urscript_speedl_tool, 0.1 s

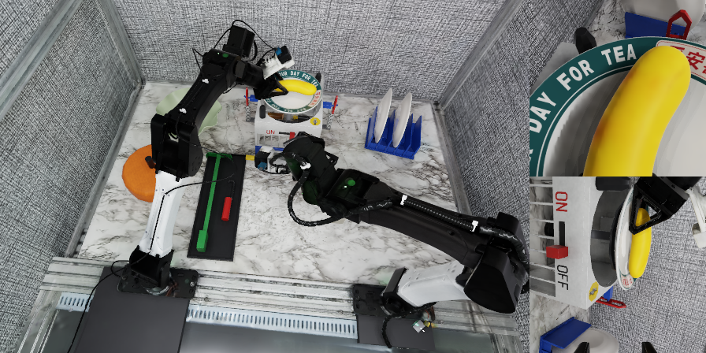R 97 597 458, -6 37 93, -2 -93 37, 31. L 61 653 700, 80 56 22, 21 8 -97, 33. Camera 871, 1 86 51, 100 -1 0

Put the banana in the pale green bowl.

speedl(in_tool([0.000, 0.000, 0.000, 0.00, 0.00, 0.00]), a=5) # right
rq_move(172) # right
speedl(in_tool([-0.003, 0.000, 0.005, 0.00, 0.00, 0.00]), a=5) # left
rq_move(255) # left
